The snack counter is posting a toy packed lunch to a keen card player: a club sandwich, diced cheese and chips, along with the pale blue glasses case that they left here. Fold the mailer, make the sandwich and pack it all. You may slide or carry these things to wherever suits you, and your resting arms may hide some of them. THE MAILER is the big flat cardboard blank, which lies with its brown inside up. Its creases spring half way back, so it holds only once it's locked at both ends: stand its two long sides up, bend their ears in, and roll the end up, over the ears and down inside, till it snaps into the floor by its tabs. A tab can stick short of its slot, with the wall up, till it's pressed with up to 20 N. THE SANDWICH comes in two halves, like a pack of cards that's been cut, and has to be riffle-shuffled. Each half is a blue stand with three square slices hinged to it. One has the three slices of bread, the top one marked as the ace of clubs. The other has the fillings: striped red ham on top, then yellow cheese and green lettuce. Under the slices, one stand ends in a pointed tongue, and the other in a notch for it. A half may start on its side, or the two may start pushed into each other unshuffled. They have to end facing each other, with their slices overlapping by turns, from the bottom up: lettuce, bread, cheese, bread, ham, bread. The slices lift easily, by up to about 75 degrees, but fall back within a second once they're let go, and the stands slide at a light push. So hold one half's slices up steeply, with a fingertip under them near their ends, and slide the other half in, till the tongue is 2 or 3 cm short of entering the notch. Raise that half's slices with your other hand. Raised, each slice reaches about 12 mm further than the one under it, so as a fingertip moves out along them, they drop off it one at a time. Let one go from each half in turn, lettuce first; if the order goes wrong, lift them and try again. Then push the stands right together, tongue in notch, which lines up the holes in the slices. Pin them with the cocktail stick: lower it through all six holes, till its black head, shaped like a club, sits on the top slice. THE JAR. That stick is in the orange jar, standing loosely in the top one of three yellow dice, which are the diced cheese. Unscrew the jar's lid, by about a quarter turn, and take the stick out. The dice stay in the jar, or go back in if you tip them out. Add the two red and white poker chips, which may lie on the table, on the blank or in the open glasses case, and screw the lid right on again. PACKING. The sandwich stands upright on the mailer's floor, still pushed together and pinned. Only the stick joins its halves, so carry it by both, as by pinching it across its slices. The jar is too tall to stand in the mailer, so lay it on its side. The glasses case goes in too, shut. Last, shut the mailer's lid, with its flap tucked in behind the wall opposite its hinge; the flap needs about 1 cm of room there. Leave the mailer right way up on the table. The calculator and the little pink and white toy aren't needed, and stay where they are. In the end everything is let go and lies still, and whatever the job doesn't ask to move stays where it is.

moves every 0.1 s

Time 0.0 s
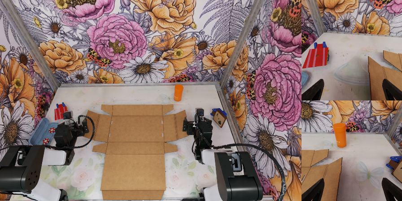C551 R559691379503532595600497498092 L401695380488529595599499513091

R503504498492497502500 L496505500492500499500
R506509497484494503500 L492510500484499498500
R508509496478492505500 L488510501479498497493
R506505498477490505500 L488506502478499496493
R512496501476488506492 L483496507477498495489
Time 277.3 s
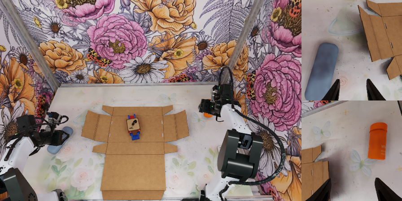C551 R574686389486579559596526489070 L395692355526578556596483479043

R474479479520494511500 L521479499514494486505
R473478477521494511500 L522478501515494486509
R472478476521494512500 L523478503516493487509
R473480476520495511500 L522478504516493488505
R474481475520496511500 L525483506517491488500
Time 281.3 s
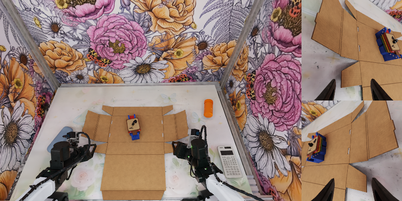C551 R535701346464556575586551504059 L426703345535557574587451497054

L498492505503500501500
L499493504
L499493504
L499493504
L499493504
L499493504
L499493504
L499494503
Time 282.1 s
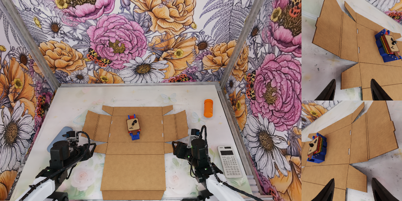C551 R535701347464555575586551504059 L426702346534556575587451496054

L500497502
hold
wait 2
R501510500497500499500 L500509501497500501500
R502518499494501498500 L501516501495500501500
R502522499493501498500 L501520502494500501500
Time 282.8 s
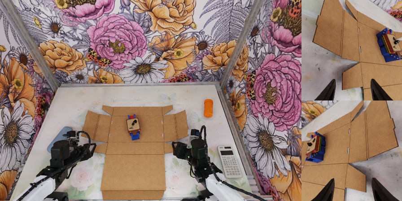C551 R535702346464556574586551504059 L426703346534558574587452498054

R503521499493501497500 L500517503495500501500
R502515500496501498500 L500512503497500501500
R502509501498501498500 L500508503498500501500
R502508501 L501507503
R501509501498500499500 L500507503499500501500
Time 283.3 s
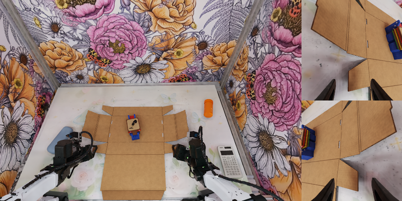C551 R536709345466563570588548498059 L425710346533565569588453502054

R501510500497500499500 L500508503499500501500
R501510500497500498500 L500509502498501501500
R501506501 L500506502
R501503501 L501502502
L501499502
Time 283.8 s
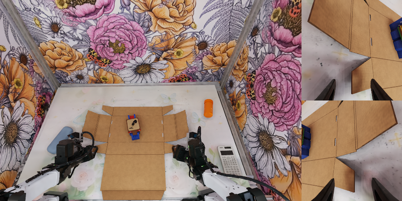C551 R537712345467566567588547496059 L425713346533567566589454503054

L501499502
L501500501
L501500501
hold
hold
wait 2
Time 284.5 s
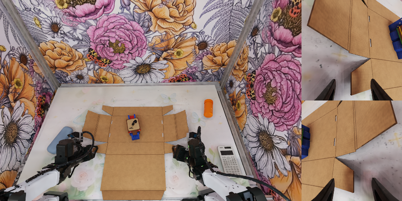C551 R537713345468566567588547496059 L425713347533566567589454502054

hold
R492497505502502499500 L509498504501498501500
R485494509504505497500 L516496508503495503500
R480489512508508496500 L519491510507492505500
R483482516512512496500 L515486513512488506500
